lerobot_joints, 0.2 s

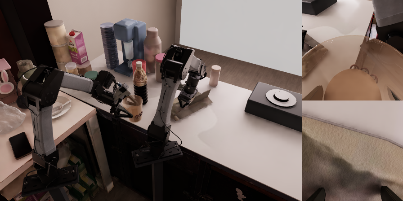R joints -46 117 78 -51 -12 -90, 279 -465 18, 15 13 -98, 68 -73 0, 70. L joints -45 106 65 -19 64 57, 172 -161 136, -47 -79 -39, -86 51 0, 79. Camera -616 -38 837, 75 -20 -63, -28 -96 -2
{"right_j1.pos": -46.3, "right_j2.pos": 116.9, "right_j3.pos": 78.3, "right_j4.pos": -51.0, "right_j5.pos": -11.6, "right_j6.pos": -89.7, "right_grip.pos": 76, "left_j1.pos": -44.6, "left_j2.pos": 106.4, "left_j3.pos": 64.9, "left_j4.pos": -19.0, "left_j5.pos": 63.8, "left_j6.pos": 57.3, "left_grip.pos": 86}

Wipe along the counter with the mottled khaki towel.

{"right_j1.pos": -44.8, "right_j2.pos": 119.3, "right_j3.pos": 78.0, "right_j4.pos": -51.6, "right_j5.pos": -13.5, "right_j6.pos": -89.9, "right_grip.pos": 76, "left_j1.pos": -47.5, "left_j2.pos": 108.0, "left_j3.pos": 66.2, "left_j4.pos": -13.7, "left_j5.pos": 62.2, "left_j6.pos": 51.7, "left_grip.pos": 85}
